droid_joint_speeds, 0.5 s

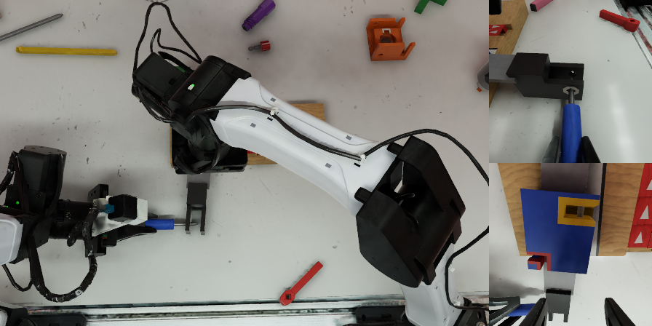R joints 52 120 101 -71 -1 50, 248 16 87, 0 1 -100, 2 -100 -1, 50. L joints -14 85 15 4 58 63, 167 114 28, 2 -88 -48, -100 -1 -2, 16. Camera 0 0 854, 31 -5 -95, -3 -100 4

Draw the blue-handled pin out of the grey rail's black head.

[0.03, 0.10, 0.04, 0.07, 0.00, 0.15, 0.46, 0.00, 0.01, 0.00, 0.02, 0.02, 0.00, 1.00]
